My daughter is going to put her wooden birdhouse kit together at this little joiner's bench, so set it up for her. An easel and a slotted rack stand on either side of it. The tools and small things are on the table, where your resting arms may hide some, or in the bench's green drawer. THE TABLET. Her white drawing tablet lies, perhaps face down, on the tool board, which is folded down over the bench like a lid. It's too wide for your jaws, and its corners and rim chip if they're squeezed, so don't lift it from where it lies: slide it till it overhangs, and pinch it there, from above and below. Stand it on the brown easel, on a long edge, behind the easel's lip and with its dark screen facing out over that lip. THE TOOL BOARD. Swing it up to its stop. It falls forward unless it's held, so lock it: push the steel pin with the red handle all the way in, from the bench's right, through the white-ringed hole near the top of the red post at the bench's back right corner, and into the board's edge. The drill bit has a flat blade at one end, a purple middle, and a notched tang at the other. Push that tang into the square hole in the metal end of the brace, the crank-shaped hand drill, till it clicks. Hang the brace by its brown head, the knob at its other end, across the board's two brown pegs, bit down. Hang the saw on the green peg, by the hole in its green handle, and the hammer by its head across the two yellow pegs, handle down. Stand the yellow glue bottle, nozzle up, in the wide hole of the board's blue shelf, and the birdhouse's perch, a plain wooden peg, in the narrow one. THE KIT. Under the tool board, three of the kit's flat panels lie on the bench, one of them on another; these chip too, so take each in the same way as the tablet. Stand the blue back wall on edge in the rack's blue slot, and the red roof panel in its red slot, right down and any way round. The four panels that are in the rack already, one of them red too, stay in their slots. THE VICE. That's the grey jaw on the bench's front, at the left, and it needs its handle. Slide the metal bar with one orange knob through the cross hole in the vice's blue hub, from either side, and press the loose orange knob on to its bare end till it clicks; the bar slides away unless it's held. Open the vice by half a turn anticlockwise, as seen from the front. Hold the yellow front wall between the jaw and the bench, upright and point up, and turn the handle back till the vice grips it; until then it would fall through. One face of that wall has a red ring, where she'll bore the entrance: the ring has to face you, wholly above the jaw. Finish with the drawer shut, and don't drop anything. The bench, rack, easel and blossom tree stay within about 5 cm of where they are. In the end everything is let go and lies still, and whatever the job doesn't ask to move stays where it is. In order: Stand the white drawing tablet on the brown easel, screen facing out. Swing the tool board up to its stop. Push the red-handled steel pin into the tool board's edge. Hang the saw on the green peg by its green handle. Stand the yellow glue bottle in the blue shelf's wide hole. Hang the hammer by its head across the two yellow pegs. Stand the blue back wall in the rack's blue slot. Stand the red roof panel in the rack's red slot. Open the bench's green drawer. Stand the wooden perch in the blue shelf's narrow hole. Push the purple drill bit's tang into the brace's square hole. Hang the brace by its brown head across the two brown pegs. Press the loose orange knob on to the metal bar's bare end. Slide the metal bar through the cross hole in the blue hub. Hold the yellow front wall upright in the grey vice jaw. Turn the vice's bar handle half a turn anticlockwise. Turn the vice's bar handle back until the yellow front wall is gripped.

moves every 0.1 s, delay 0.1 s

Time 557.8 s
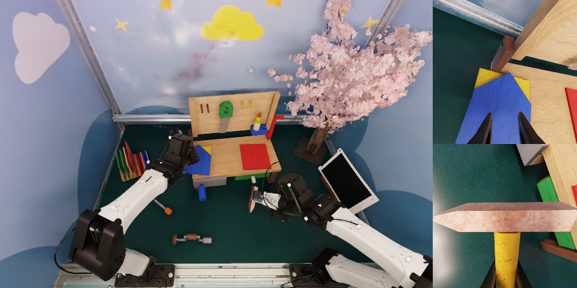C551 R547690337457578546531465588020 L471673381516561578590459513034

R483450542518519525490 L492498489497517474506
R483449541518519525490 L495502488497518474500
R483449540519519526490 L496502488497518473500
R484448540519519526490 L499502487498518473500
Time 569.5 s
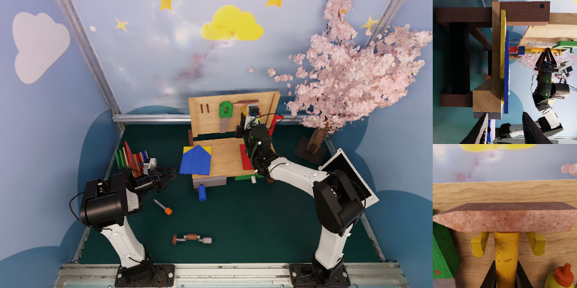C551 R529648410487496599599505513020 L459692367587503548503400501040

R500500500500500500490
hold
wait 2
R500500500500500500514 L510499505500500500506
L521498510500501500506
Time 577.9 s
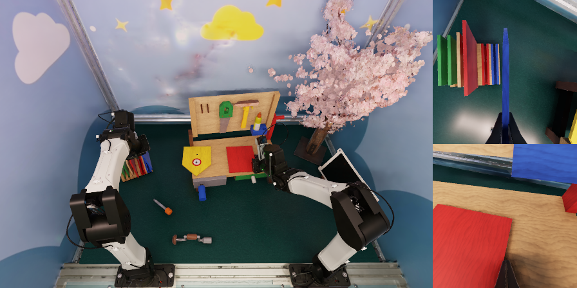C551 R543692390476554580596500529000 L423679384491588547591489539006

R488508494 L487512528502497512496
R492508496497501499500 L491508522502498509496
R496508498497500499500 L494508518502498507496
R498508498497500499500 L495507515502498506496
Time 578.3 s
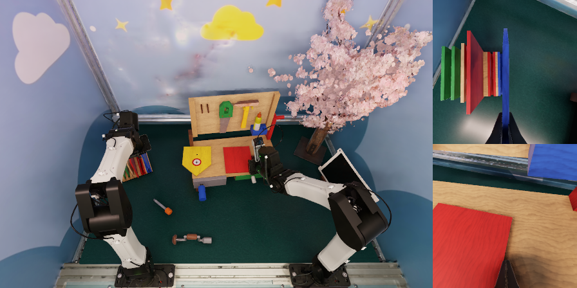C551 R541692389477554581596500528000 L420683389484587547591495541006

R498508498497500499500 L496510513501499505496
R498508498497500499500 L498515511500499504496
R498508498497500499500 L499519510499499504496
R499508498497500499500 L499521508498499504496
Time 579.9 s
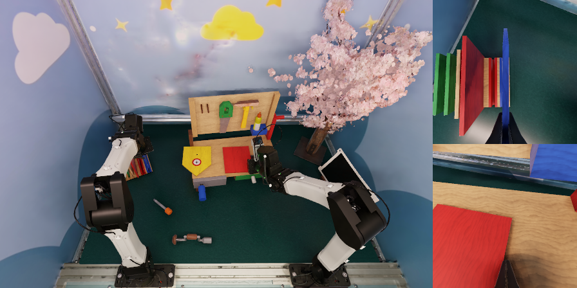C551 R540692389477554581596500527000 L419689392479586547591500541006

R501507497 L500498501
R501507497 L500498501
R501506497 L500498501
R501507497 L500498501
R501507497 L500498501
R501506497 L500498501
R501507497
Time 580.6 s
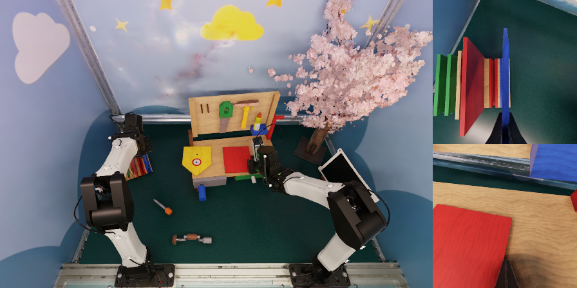C551 R540692389477554581596500527000 L419688393479585547591500541006

R501507497
R501507497
R501506497
R501507497 L498502500
R501507497 L496504502500499500496
R501507497 L496504502
R501506497 L497505502
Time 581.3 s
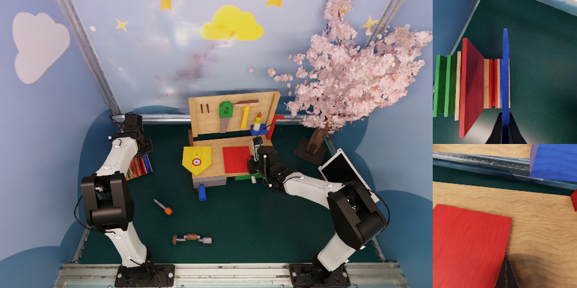C551 R540692389477554581596500527000 L419689393479586547591500541006

R501507497 L497505502
R501507497 L498505502
R501507497 L498509500
R501507497 L498513499
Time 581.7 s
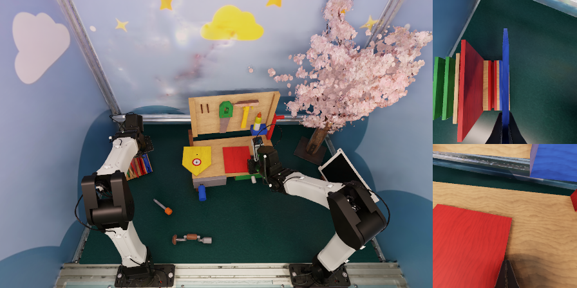C551 R540692389477554581596500527000 L418689394478585548591499541006

R501507497 L499515498
R501507497 L499515497
R501506497 L499513497
R501507497 L498511496
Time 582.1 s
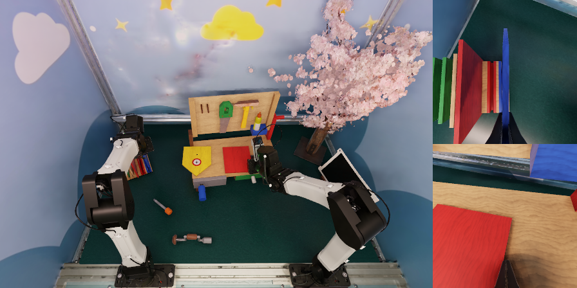C551 R540692389477554581596500527000 L418691394478585548591499541006

R501507497 L499509496
R501507497 L499509496
R501506497 L499509496
R501507497 L499508496
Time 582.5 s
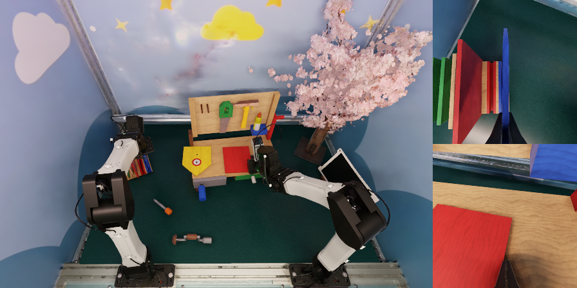C551 R540692389477554581596500527000 L418692394478585549591499541006

R501507497 L499507496
R501506497 L498504498
R501507497 L498501499
R501507497 L499503499
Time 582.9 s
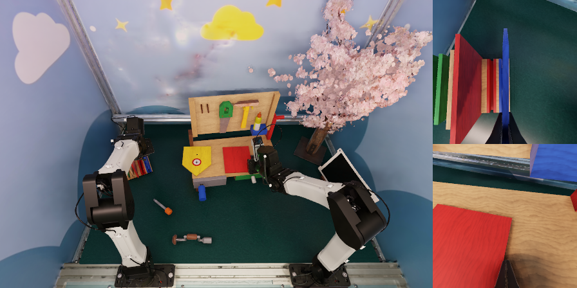C551 R540692389477554581596500527000 L418693394479585548591500541006

R501506497 L499504499
R501507497 L500500500
R501507497
R501507497
R501507497
R501506497 L498499500
R501507497 L496498500
R501507497 L496498500
R501507497 L497498500
R501506497 L497498500
R501506497 L498498500
R501506497 L499498500
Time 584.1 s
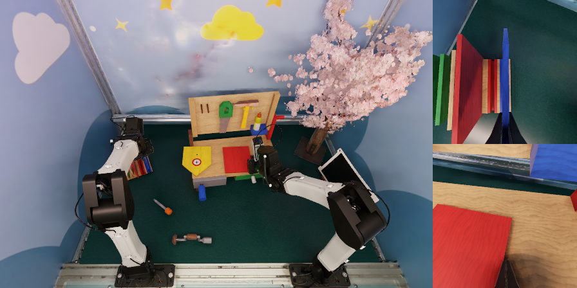C551 R540692389477554581596500527000 L418693394478585548591500542006

R501506497 L499497500
R501507497 L499497500
R501507497 L499497500
R501507497 L500497501
R501507497 L500497501
R501507497 L500500501
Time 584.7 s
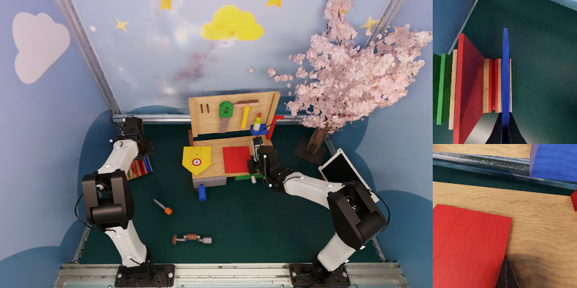C551 R540692389477554581596500527000 L417693393478585547591500542006

R501506497 L500504501
R501507497 L501508501
R501507497 L500510501
R501507497 L501511501
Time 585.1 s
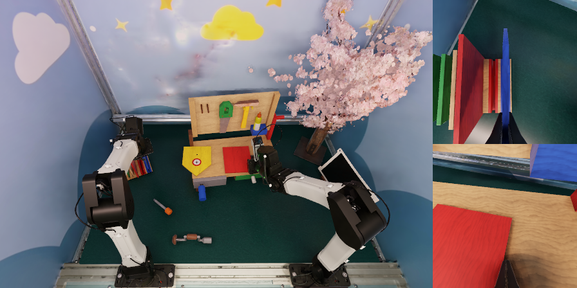C551 R540692389477554581596500527000 L417693394478586547591500542006

R501507497 L501512500
R501506497 L501515499
R501507497 L501515499
R501507497 L501515500
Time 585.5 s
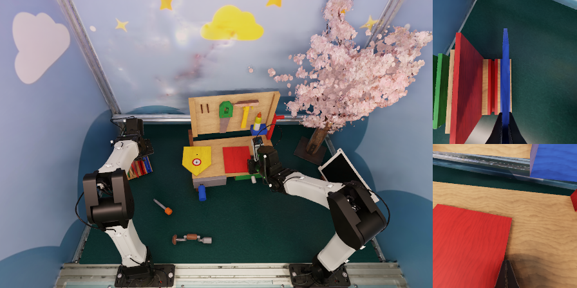C551 R540692389477554581596500527000 L417695394478585547591500542006

R501507497 L501514500
R501506497 L501512500
R501507497 L501510499
R501507497 L501508500
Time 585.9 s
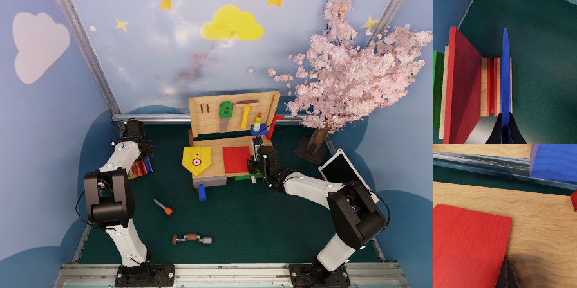C551 R540692389477554581596500527000 L417697394478585547591500542006

R501506497 L501507499
R501506497 L501507499
R501506497 L501508499
R501507497 L501506499
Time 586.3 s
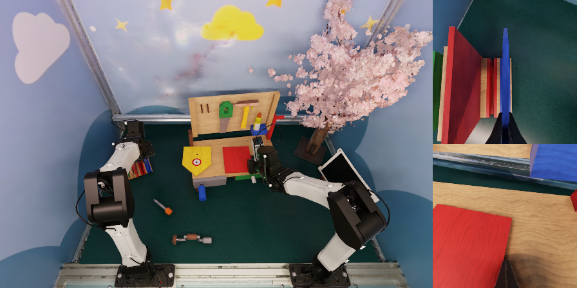C551 R540692389477554581596500527000 L417698394478585548591499542006

R501507497 L501505499
R501506497 L501505499
R501506497 L500500500
R501506497
R501507497
R501506497
R508506500 L500500500500500500514
R514506502498500499500 L500500500500500500507
R513502501 L500500500500500500510
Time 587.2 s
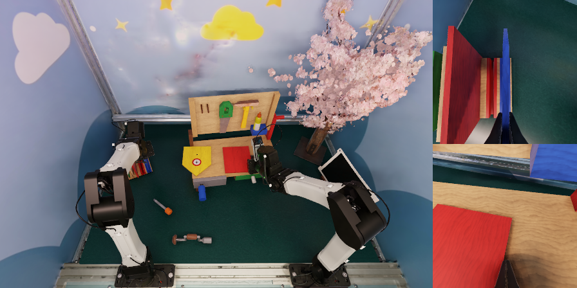C551 R540692389476554580596501528000 L417698394478585548591499542015

R515497501
R514489500499501497500 L501498498
R515479501499502497500 L501496497
R510473497499503497500 L503487493
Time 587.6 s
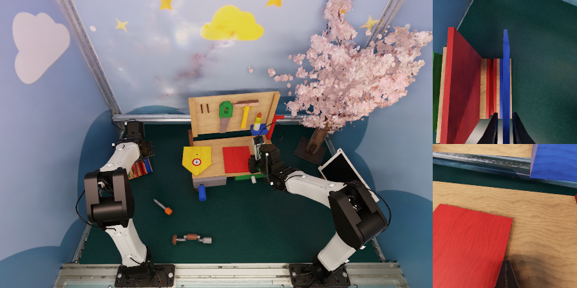C551 R540692389473557578595503530000 L417698394478585548591499542017

R504466493499503497500 L504478490
R490459489499504499500 L509469485
R479453488499506500500 L512459483502500499500
R477450491502506503500 L511456486504500499500
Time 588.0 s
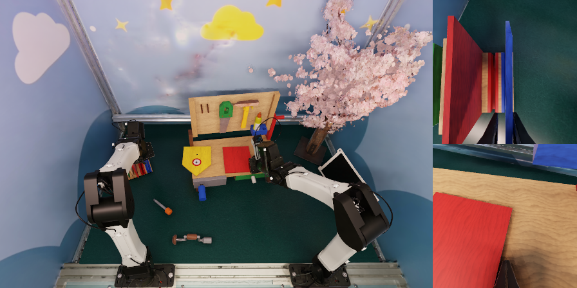C551 R538691385477568570595501530000 L418697391479587545591501542017

R474453496502508503500 L518460483506499497500
R474461499501510502500 L524468479506499495500
R471465503500511502500 L528475474506498494500
R467475505500511501500 L534484469506498491507
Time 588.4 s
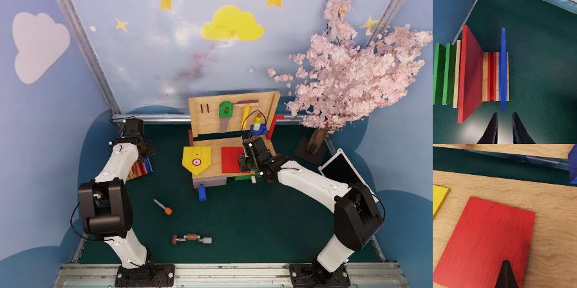C551 R526683381479572566596503527000 L423688386480584550591496542017

R468482508500511500500 L537489468506497489507
R468485511501511500500 L540491468508497488500
R481483511503510501500 L529489481508497491500
R481484514505509501500 L530486483509496490500
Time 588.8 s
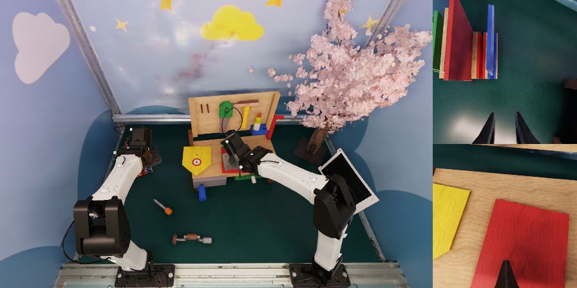C551 R514686381485578561597501523000 L434688376487584552590488542023

R478485518506509501500 L532485484510495489500
R468486524506509502500 L540487477511496487500
R477485520507507502500 L529487483509497490500
R490482513507506502500 L528486485510495489508
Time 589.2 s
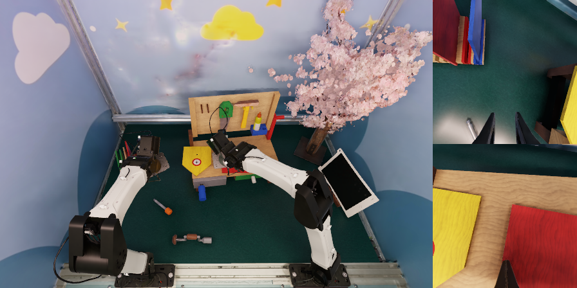C551 R505690384490580559598499518000 L444687370493582557588478543023

R501476510508505503500 L531486485510495488508
R500471513510505504500 L539488478510495487505
R499470515511504505500 L528487484509496490500
R498469516511504505500 L526486486510494489505
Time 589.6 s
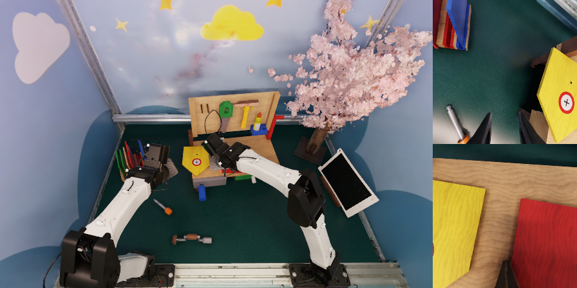C551 R506691383492582557599497517000 L455685364501578562584466542031

R497472514510503505500 L528488486510493488505
R497476511508502505500 L536489481511493487500
R499483507506501504500 L526487486509494489500
R500488503503501503500 L523488489510492488500
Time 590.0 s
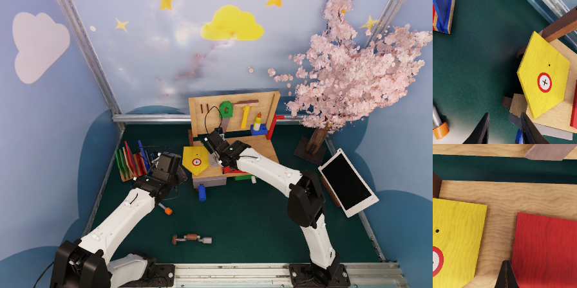C551 R505687386492577563599499514000 L466685359507574567580456540036

R501490501502500502500 L526489489510491487500
R502493500 L535492484511492486500
R502495499 L525490489509493489500
L522490493510491487500
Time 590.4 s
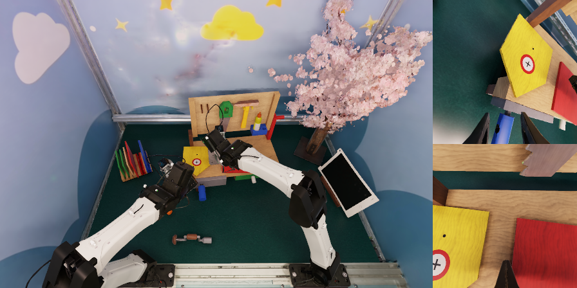C551 R505683386490575565599501514000 L477685354512569571575446539036

R501503498 L525490494512490486500
R500506498 L535494489513491484500
R500506498 L525493493510493487500
R500506498 L524494497510491486500
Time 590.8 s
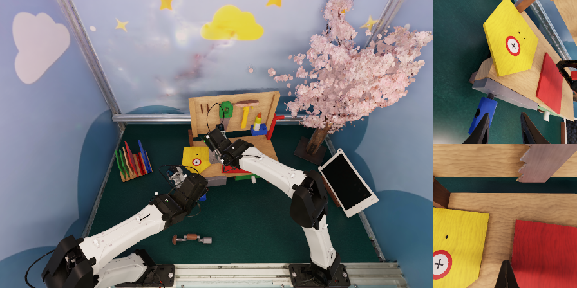C551 R505682387490575565599501514000 L487686350517561577567436536036

R500506498 L527496499511490485500
R500506498 L537500494511491484500
R500505499 L526498496509493487500
R499503499 L524494500510491485500
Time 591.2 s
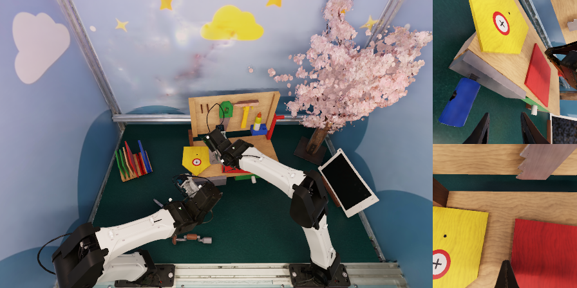C551 R505683386490575565599501514000 L498689348520554582559427534036

R499502499 L528493501512491483500
R499502499 L536498499512492483500
R499502499 L541500498512493482500
R499502499 L540496502513492480500
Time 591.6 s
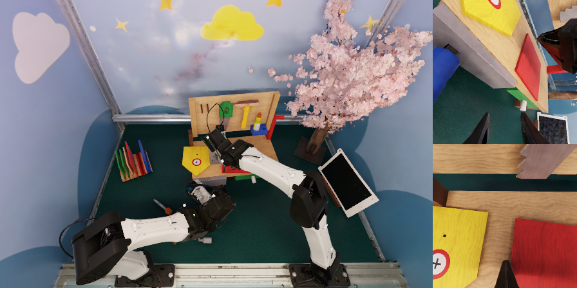C551 R505683386490575565599501514000 L509692348521545587550418530036

R499502499 L539491504513491479500
R499502499 L542486506514492477500
R499502499 L546480508515492476500
R499502499 L545479508515493476500
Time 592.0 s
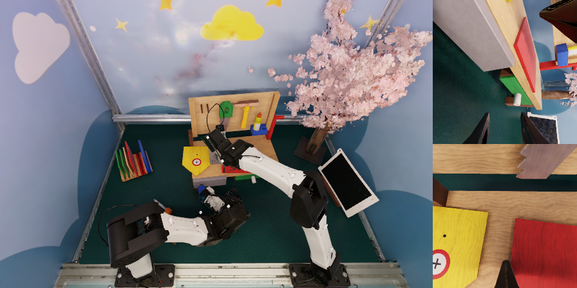C551 R505683386490575565599501514000 L521696349522533592537410523036

R499502499 L544480510514493477500
R500502500 L542481511513493477500
L540481511513494479500
L528482506510496484500
